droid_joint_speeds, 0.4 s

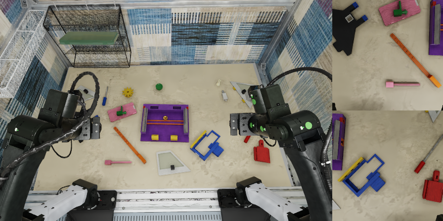R joints 18 58 83 -85 9 15, 198 -268 302, 50 1 -87, 1 -100 0, 93. L joints -19 58 83 -87 -9 -16, 192 268 302, 48 0 -88, -1 -100 0, 93. Camera -102 -11 898, 51 1 -86, -1 -100 -2

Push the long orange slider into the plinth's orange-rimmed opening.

[0.26, 0.29, 0.09, 0.11, -0.03, 0.07, 0.57, 0.00, 0.00, 0.00, 0.00, 0.00, 0.00, 0.00]
